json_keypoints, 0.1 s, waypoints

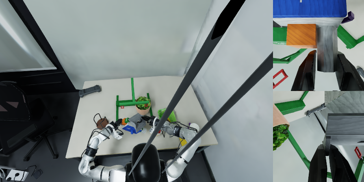R 350 -23 207, 54 80 -28, -63 60 50, 5. L 324 143 214, 74 -50 -46, -4 64 -77, 24. Camera -59 41 1023, 62 -3 -78, -6 -100 -1
{"right": {"points": [285.1, -118.6, 240.0, 357.7, -30.6, 200.7, 342.0, -15.6, 213.1]}, "left": {"points": [235.9, 203.5, 269.1, 323.3, 157.4, 197.5, 325.0, 129.2, 231.2]}}

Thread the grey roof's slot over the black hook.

{"right": {"points": [259.2, -110.4, 245.0, 337.6, -35.2, 193.0, 329.4, -21.2, 204.8]}, "left": {"points": [235.9, 204.6, 268.4, 323.9, 150.6, 206.5, 324.6, 137.8, 221.9]}}
